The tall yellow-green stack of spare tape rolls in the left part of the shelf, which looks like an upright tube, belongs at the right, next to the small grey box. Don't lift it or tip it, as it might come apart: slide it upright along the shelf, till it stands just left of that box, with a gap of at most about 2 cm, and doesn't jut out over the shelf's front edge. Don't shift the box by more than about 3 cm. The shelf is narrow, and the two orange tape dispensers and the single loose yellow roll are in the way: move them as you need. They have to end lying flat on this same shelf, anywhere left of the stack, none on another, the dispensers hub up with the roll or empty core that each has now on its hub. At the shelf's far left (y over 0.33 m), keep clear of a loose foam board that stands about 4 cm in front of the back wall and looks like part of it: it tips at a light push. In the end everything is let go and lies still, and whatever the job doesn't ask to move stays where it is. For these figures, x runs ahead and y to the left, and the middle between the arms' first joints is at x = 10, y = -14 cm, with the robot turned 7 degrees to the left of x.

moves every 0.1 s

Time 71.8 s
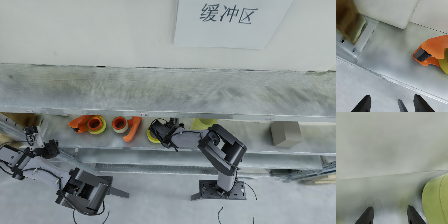C562 R518716350531560574595478478046 L369698310475572564593499537057

R512497503501498503500
R514495504502499505500
R515488507505499507500
R517486509506498508500
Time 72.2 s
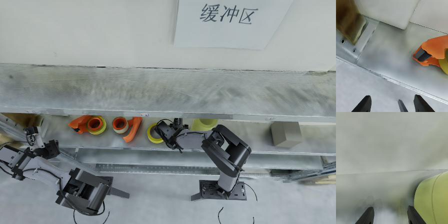C562 R524718349531562572595476480046 L369698310475572564593499537057

R525486509506497507500
R531486511507497507500
R536486511507497506500
R543487510507497504500
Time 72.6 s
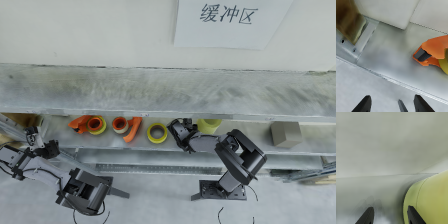C562 R534717350527562574596480482046 L369698310475572564593499537057

R547489509506497502500
R547489509506497502500
R545488509506496502500
R544487509507496502500
